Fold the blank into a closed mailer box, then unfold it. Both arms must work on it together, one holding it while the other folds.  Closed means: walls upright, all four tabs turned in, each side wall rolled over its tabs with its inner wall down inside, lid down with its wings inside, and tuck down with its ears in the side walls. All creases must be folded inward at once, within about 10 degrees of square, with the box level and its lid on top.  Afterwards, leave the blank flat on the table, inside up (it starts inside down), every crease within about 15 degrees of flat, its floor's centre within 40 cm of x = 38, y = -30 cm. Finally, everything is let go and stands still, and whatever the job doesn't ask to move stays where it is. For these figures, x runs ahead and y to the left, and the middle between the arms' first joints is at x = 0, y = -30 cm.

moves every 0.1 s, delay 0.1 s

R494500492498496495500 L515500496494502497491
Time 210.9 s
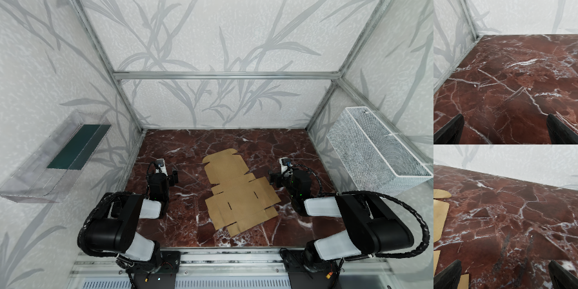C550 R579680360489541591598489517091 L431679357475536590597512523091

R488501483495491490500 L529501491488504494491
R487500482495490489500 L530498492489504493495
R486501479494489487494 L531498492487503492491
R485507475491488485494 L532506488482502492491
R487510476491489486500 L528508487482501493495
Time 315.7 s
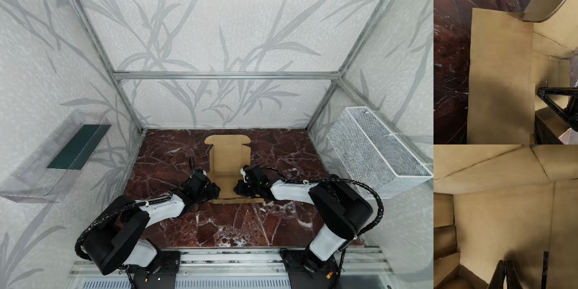C550 R523697338446579528583556503000 L497690333549573547581442505058

R514521488493503493500 L512489502502504495500
R514521487492503492500 L512489502502504494500
R514521487492503492500 L512489502502504494500
R514521487492503492500 L512489501502504494500
R514521488493503493500 L512489501502504494500
R514521488493503493500 L512489501502504494500
R514521488493503493500 L512489501502504494500
R514521487492503492500 L511489501502504494500
R514521487492503492500 L511489502502503495500
R514521487492503492500 L510490502502503495500
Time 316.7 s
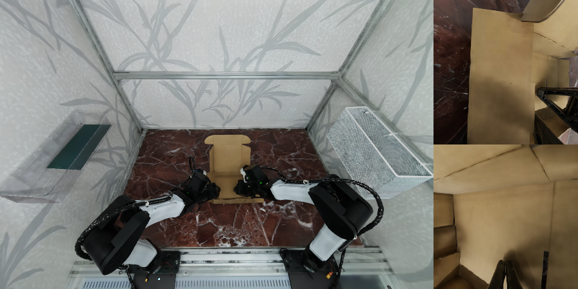C550 R523697338446579528583556503000 L497690333549573547581442505058

R514521488493503493500 L509490502502503495500
R514521488493503493500 L509490502502503495500
R514521488493503493500 L510490502502503495500
R515521487492503492500 L510490502502503495500
R514521487492503492500 L509490502502503495500
R514521487492503492500 L509490502502503496500
R514521488493503493500 L509490502502503496500
R514521488493503493500 L509490502502503495500
R514521488493503493500 L509490502502503495500
R514521487492503492500 L509490502502503496500
R515521487492503492500 L509490502502503495500
R514521487492503492500 L508491503502502496505
R514521488493503493500 L507492504502502496505
R514521488493503493500 L506494505502502496509
R514521488493503493500 L504496505502502496506
R514521487492503492500 L505496504502502497500
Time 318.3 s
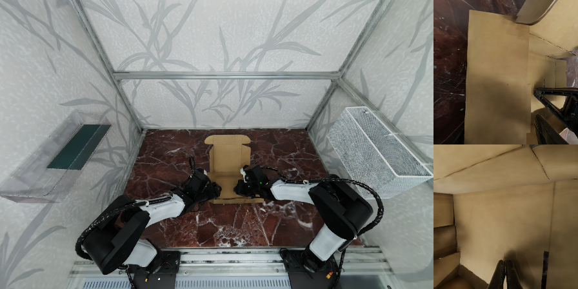C550 R523697338446579528583556503000 L498689334550572547581441504066

R515521487492503492500 L505495503501502497500
R515521487492503492500 L505494502501502497500
R514521488493503493500 L506494502501502498500
R514521488493503493500 L506493502
R514521488493503493500 L507492503
R514521487492503492500 L507492503501501498495
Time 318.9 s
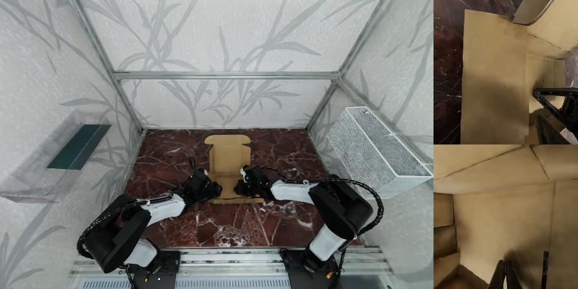C550 R523697338446579528583556503000 L499689334551572547580440504068

R514521487492503492500 L507491503502501497495
R515521487492503492500 L508490503502501497495
R514521488492503493500 L510489503502501497500
R514521488493503493500 L510489503502502497500
R514521488493503493500 L510489503502502496500
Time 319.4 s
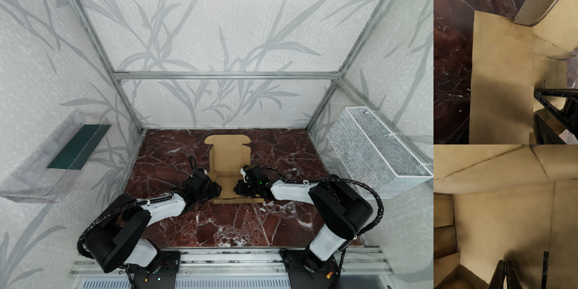C550 R523697338446579528583556503000 L498689334550573547581441505062

R514521487492503492500 L508490503502502496500
R514521487492503492500 L508491503502502496500
R515521487492503492500 L508490503502502496500
R514521488493503493500 L508490503502502496500
R514521488493503493500 L508491503503502496500
R514521488492503493500 L508491503503502496500
R514521487492503492500 L508490503502502496500
R514521487492503492500 L509489504503502496500
R514521488492503492500 L511487504503502496500
R514521488493503493500 L512486504503502496500
R514521488493503493500 L513484505503502496500
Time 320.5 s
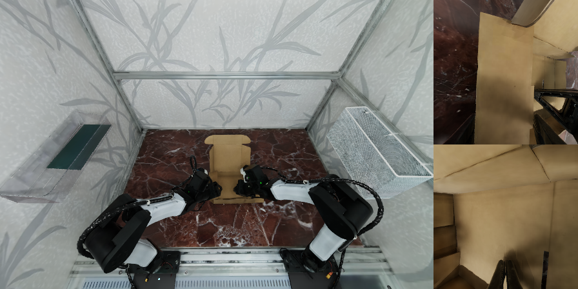C550 R523697338446579528583556503000 L499689334550573547581441505062

R514521488492503493500 L513484505502502497500
R515521487492503492500 L512484505502502497500
R514521487492503492500 L510487504502502497500
R514521488492503492500 L507491502502502497500
R514521488493503493500 L506493500501502498500
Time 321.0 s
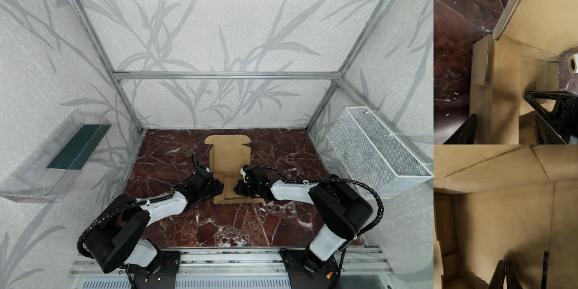C550 R523697338446579528583556503000 L501686336551572548580440504062

R514521488493503493500 L506494500501502498500
R514521488492503493500 L506494500501502498500
R515521487492503492500 L506493500501502498500
R515521487492503492500 L506493500501502498500
R514521488492503492500 L506493500501502497500
R514521488493503493500 L506494500501502497500
R514521488493503493500 L506494500501502498500
R514521488492503493500 L506493500501502498500
R515521487492503492500 L506493500501502498500
R515521487492503492500 L506493500501502497500
R514521488492503492500 L506493500501502497500
R514521488493503493500 L506494500501502497500
R514521488493503493500 L506494500501502498500
R514521488493503492500 L506494500501502498500
R514521487492503492500 L506494500501502498500
R514521487492503492500 L506494500501502497500
R514521488492503492500 L506494500501502497500
R514521488493503493500 L505494500501502498500
R514521488493503493500 L505494500501502498500
R514521488492503492500 L505494500501502498500
R514521487492503492500 L505494500501502498500
R515521487492503492500 L505494500501502498500
R514521488493503493500 L505494500501502498500
R514521488493503493500 L504495500
R514521488492503492500 L503496499
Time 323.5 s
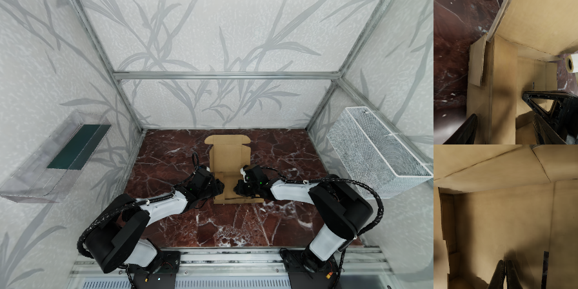C550 R523697338446579528583556503000 L502685336552571547580440504062

R515521487492503492500 L502497500
R514521488492503492500 L502497499
R514521488493503493500 L501497500
R514521488493503493500 L499501499501501504500
R514521488492503492500 L497504498501501510500
R515521487492503492500 L495508497501501515492
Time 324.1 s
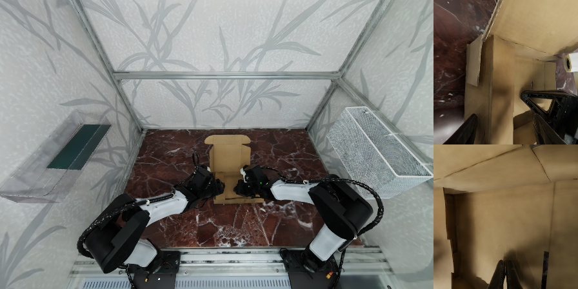C550 R523697338446579528583556503000 L503685336552572547580440503062

R514521487492503492500 L490513497500500519492
R514521488493503493500 L487517498499499521490
R514521488493503493500 L485519498498499523494
R514521488492503492500 L484520498498498524491
R514521487492503492500 L482520497498498525494
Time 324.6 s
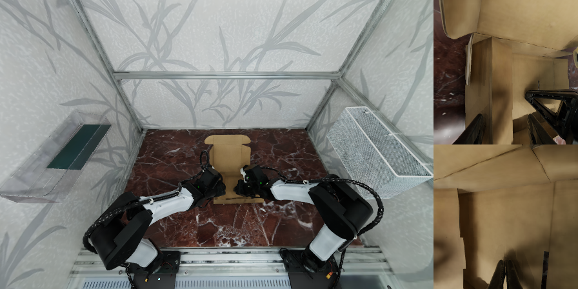C550 R523697338446579528583556503000 L504685335540579547589454500048

R514521487492503492500 L481519497499498524490
R514521488493503493500 L479519497498498524492
R514521488493503493500 L478519497498498523489
R514521488492503492500 L478518497498498523493
R515521487492503492500 L478516496499499521490
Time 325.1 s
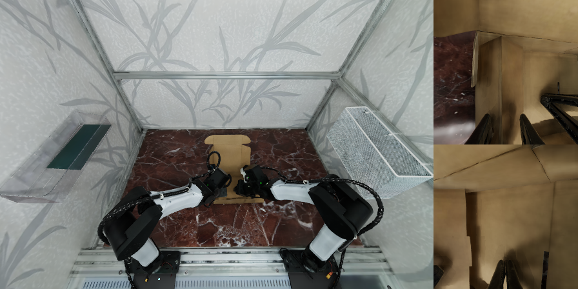C550 R523697338446579528583556503000 L503689336523585547597474501032

R515521487492503492500 L479514496499499520493
R514521488493503493500 L479513496499499518489
R514521488493503493500 L480513497498499518493
R514521488492503492500 L480512496498499516490
R515521487492503492500 L481512496498499514494
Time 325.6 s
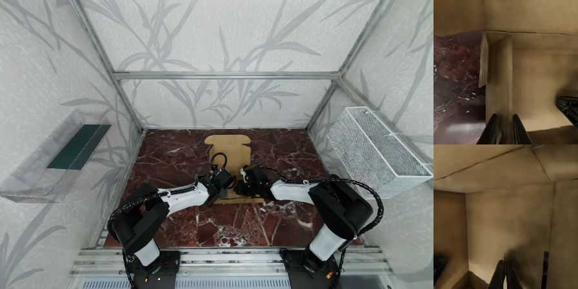C550 R523697338446579528583556503000 L501690336509588547599489501017

R515521487492503492500 L480512496498499512492
R514521488493503493500 L481514496498499511493
R514521488493503493500 L482514496497499510495
R514521488492503492500 L486515495497499507500
R515521487492503492500 L489515495497499506500
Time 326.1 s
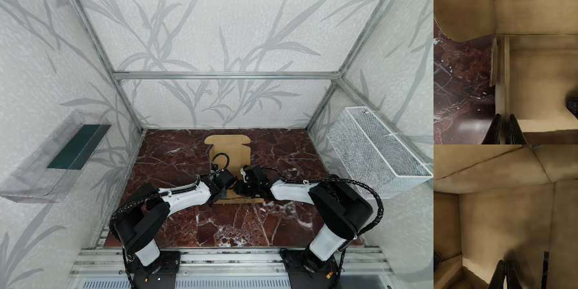C550 R523697338446579528583556503000 L498689336502587548600497501010

R515521487492503492500 L490515495497499505500
R514521488493503493500 L489515496497499505500
R514521488493503493500 L489516496497499505500
R514521488492503492500 L489516496497499505500
R515521487492503492500 L490515496497499505500
R515521487492503492500 L490513496497499505500
R514521488492503493500 L489511497497499505500
R514521488493503493500 L490509498497499505500
R514521488493503492500 L490507498496499504500
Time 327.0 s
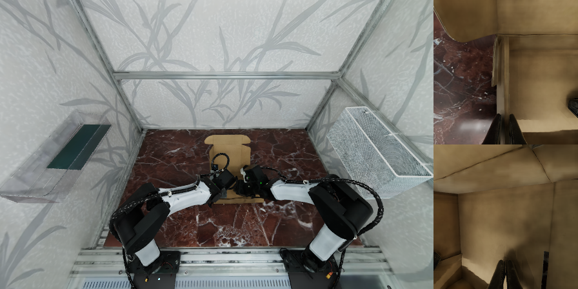C550 R523697338446579528583556503000 L498689336501587549600498501010

R514521488492503492500 L491505498496499504500
R515521487492503492500 L492503498497499504500
R514521488492503492500 L494503498497500503500
R514521488493503493500 L494503498497500502500
R514521488493503493500 L494504499498500502500
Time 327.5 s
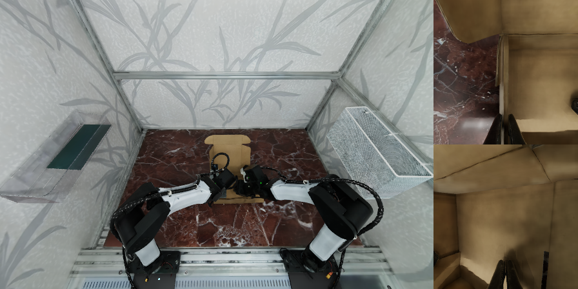C550 R523697338446579528583556503000 L497689336499588548600500501008

R514521488492503492500 L495504498498500502500
R515521487492503492500 L495504498498500502500
R515521487492503492500 L495504498498500502500
R514521488492503492500 L495504498498500502500
R514521488492503492500 L495504498498499502500
R514521488493503492500 L495504498498500502500
R514521488493503493500 L495504498498500502500
R514521488492503492500 L495504498
R514521488492503492500 L495503498
R515521487492503492500 L495503498
R514521488493503492500 L495504498
R514521488493503492500 L496503498
R514521488492503492500 L496503498
R514521488492503492500 L496503498
R514521488492503492500 L496503498
R514521488493503493500 L496503498
R514521488493503492500 L496503498
R514521488492503492500 L496503498
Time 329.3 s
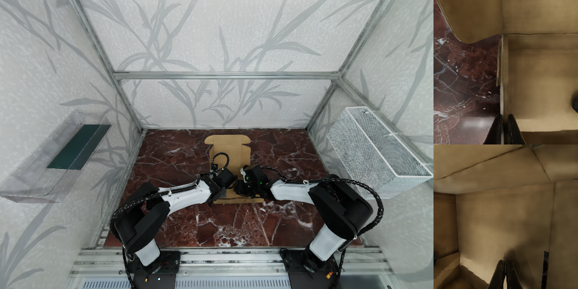C550 R523697338446579528583556503000 L497689336499588547600500501008

R515521487492503492500 L497503498
R514521488492503492500 L497503498
R514521488493503492500 L497503498
R514521488493503493500 L497503498
R514521488493503493500 L494503498
R514521488492503492500 L492502498
R515521487492503492500 L492502498
R515521487492503492500 L493502498
R514521488492503492500 L493502498
R514521488492503492500 L493502498
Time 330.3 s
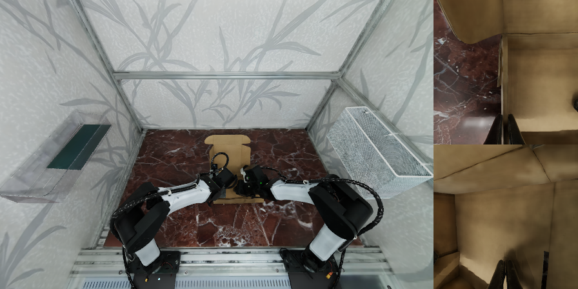C550 R522697338446579528583556503000 L496689336499589546600501501007

R514520488493503492500 L493502498
R514521488492503492500 L493502498
R514521488492503492500 L494502498
R514521488492503492500 L494502498
R514520488493503493500 L494502498
R514521488493503492500 L495501498
R514521488492503492500 L495501498
R514521487492503492500 L496500499
R514521488492503492500 L496500499
R514521488492503492500 L496500499
R514521488492503492500 L496500499
R514521488492503492500 L496500499
R514521488493503492500 L496500499
R514521488493503492500 L496500499
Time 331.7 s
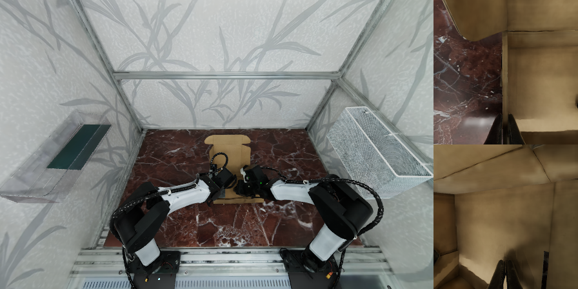C550 R522697338446579528583556503000 L496690335499589545600501501007

R514521488492503492500 L497499500
R514521488492503492500 L498497501
R514521488492503492500 L499496501
R514521488492503492500 L499496502
R514521488492503492500 L499496501
R514520488493503493500 L499496502
R514521488492503492500 L500496502
R509507492495502495500 L500497501501499500511
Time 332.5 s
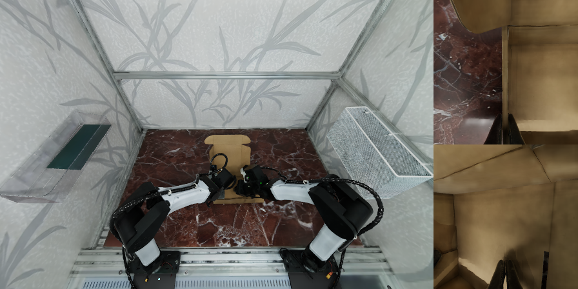C550 R522697338446579528583556503000 L495691335498589545600502501007

R503494497498501498500 L500498501501500500511
R500485499500500500500 L501498501501500500507
R503474497 L502499501501500499514
R506464496 L503500501501500499514
R506453498 L503490501501500499507
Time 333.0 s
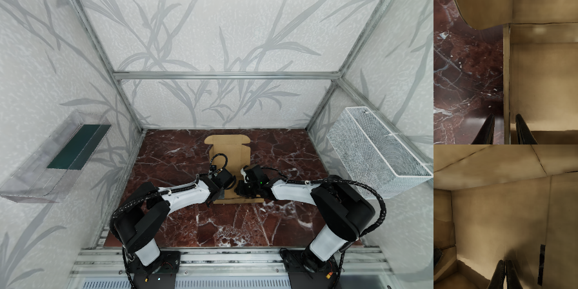C550 R524696336447581526584554502000 L495691334498590544600502501027

R505448500502502502500 L504479502
R514459507505495503500 L504469502
R524472512506489503500 L507459505502500498500
R533483516508484502500 L508466505503500497500
R532484516510479503500 L505478503
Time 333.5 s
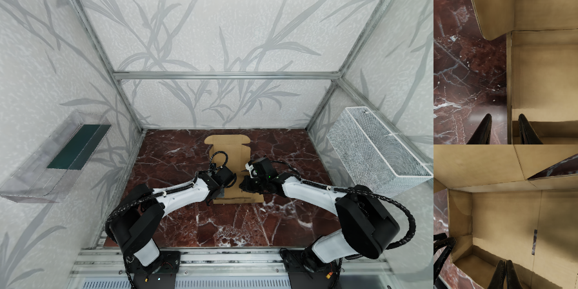C550 R530685337445579526583555508000 L494685334497590544600503501031

R527482515512475504500 L503490501
R525481515513474505500 L504493502
R525484514512473504500 L516493503497501492490
R525487512512473504500 L528494504493501486490
R517490512514474505500 L537494505489501481484
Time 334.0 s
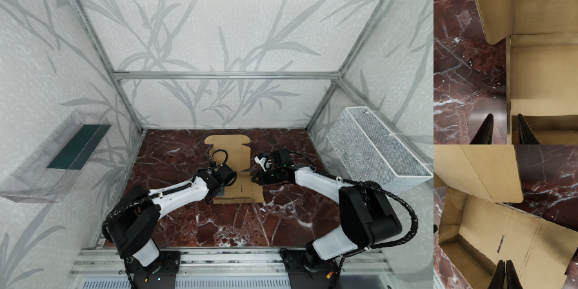C550 R545683345438576521577553535000 L495683334499591542600501500024

R509493511516476506500 L543497505487502479489
R503495511518477506500 L543501501484502479483
R501495515520479507500 L544502499483502478488
R501493519521480507500 L535512499488501483500
R503492523522481507500 L525523500493501489500
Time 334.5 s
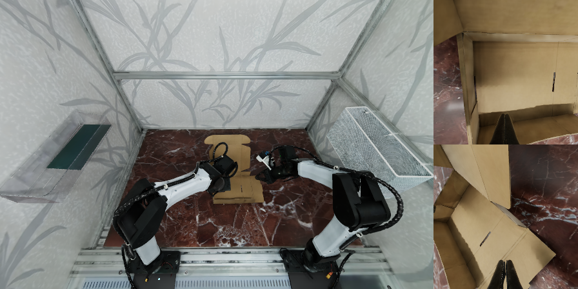C550 R550685349430570515562548563000 L506683335519595526598480500000

R503492525523481508500 L517532501497500493500
R503492525523481508500 L512538501499500495500
R504493523523481508500 L510530503500499495500
R504492522523481508500 L512519506502499495500
R504492520522481508500 L513511508503499495500
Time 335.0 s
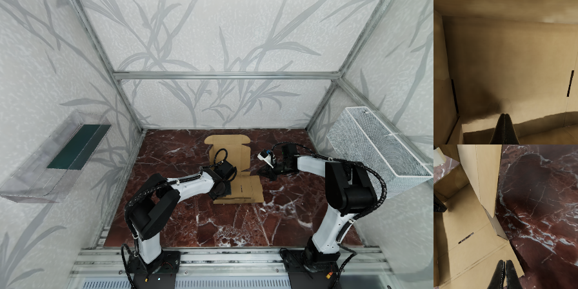C550 R553688357424563515545534583000 L508695333522596519597477501000

R504493519521481508500 L512510508502499495500
R498496513518483508500 L508512503500499497500
R493498507514486508500 L506512500498499498500
R490498502510489508500 L505510498498499498500
R492494502507494507500 L505509498
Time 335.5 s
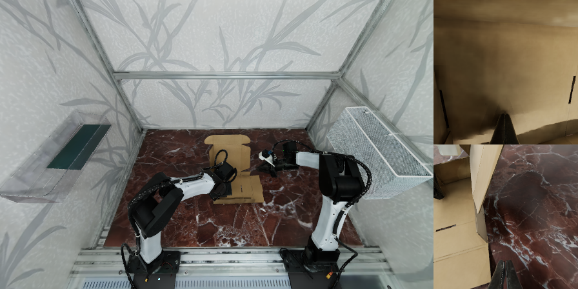C550 R554690364417555513522512597000 L510697334525595521597475500000

R492493505506495507500 L504510498497499499500
R492493506506496507500 L504511497497499499500
R491496505506495507500 L503513496496499499500
R490497505506495506500 L503514495496499499500
R490495505506495506500 L503515494496499500500
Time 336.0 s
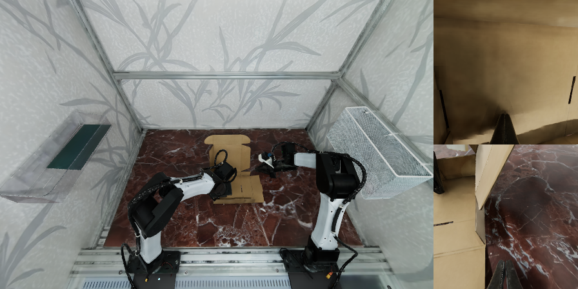C550 R553693365415551512516504599000 L510697334525595521597474501000

R491492505504496505500 L503515494496499500500
R493491504502497505500 L503515494496500500500
R495490503501499505500 L503515494496500500500
R495491502499499504500 L503515494496500500500
R496491501499500504500 L503515494496500500500
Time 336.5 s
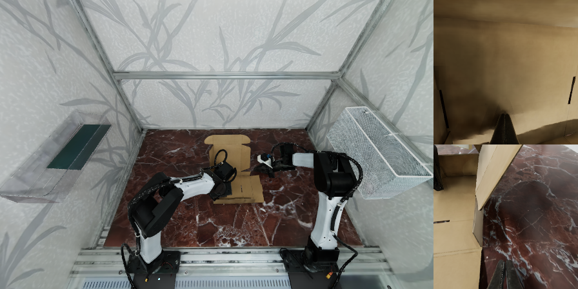C550 R551693366413549511512499599000 L510697334525595521597474501000

R496492500498500504500 L503515494496500500500
R496492500498500504500 L503515494496500500500
R496492500497500504500 L503514494496500500500
R496492499497500504500 L503514494496500500500
R496492500497500504500 L503514494496500500500
R496492499497500504500 L502514494496500500500
R496492500497500504500 L502514494496500500500
R496492500497500504500 L503514494496500500500
R496492500497500504500 L503514494496500500500
R496492500497500504500 L503514494496500500500
R496492500497500504500 L502514494496500500500
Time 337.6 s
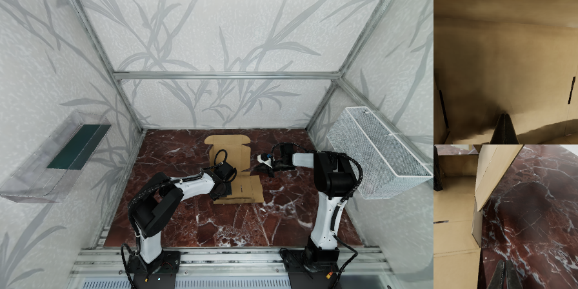C550 R551693366413548511512498599000 L510697334525595521597474501000

R497494500497500503500 L503514494496500500500
R497496499497500502500 L503514494496500500500
R498498498 L503514494496500500500
R498499498 L502514495496500500500
L502514495496500500500
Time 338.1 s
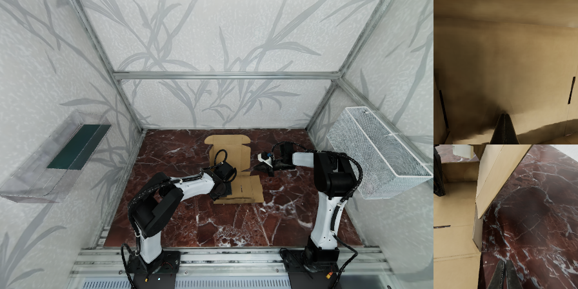C550 R550691366412546511511499599000 L510697334525595521597474501000

L503514494496500500500
L503514494496500500500
R491501496499500503500 L503514494496500500500
R482502493499500505500 L502514495497500500500
R475504490500500507500 L502514494496500500500
